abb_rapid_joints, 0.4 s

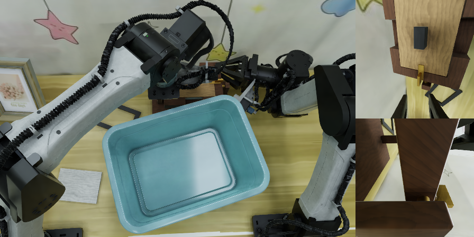R joints -1 128 50 78 -76 -90, 408 -154 97, 26 97 -1, 2 0 100, 20. L joints -47 122 117 -69 -14 46, 355 -7 153, 35 -2 -94, -94 1 -35, 29. Camera 59 -5 726, 32 -5 -95, -6 -100 3
T_ROB_R: MoveAbsJ [-1.1,128.4,49.6,77.8,-76.3,-90.2], vmax, fine, tool0;
T_ROB_R: g_MoveTo 20.1;
T_ROB_L: MoveAbsJ [-46.5,122.2,117.0,-69.3,-14.1,46.3], vmax, fine, tool0;
T_ROB_L: g_MoveTo 29.2;

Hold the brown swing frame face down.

T_ROB_R: MoveAbsJ [-1.1,128.3,49.8,78.1,-76.3,-90.8], vmax, fine, tool0;
T_ROB_R: g_MoveTo 11.2;
T_ROB_L: MoveAbsJ [-46.5,123.4,118.1,-67.8,-14.2,46.4], vmax, fine, tool0;
T_ROB_L: g_MoveTo 29.7;
